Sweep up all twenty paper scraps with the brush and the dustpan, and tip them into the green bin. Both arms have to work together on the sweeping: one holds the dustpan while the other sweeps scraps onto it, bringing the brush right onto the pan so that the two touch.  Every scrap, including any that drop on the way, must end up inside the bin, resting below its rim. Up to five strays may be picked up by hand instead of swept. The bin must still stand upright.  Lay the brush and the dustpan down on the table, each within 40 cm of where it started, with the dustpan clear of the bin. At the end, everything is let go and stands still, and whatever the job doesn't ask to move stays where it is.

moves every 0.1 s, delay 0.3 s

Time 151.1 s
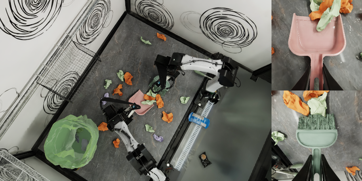C579 R549781327498600495428502570022 L493800273541584535568498426025

R476497478500505498490 L506506488494500498490
R477498479500504498490 L506506488494500498490
R473502477498504500490 L506506488494500498490
R469506475497503503490 L506506488494500498490
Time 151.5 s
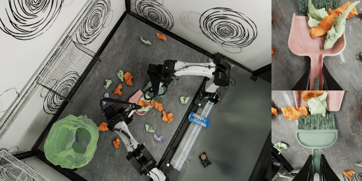C579 R540780319498600497429501570022 L493800273541584535568498426025

R476496482495503506490 L506505489495500497490
R484485489493503509490 L506504490496500496490
R492476497492503509490 L507501493498500495490
R499467504492503509490 L507500495499500495490
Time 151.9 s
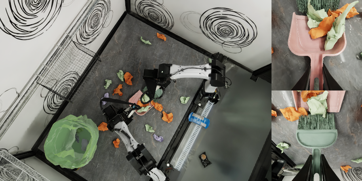C579 R538779316504600503429500570022 L493801272540585534568498426025

R507463510493502508490 L506499495500499495490
R516465515495500505490 L504498496500499495490
R519473512496498502490 L504497497501499495490
R519479508496497500490 L503497497501499496490
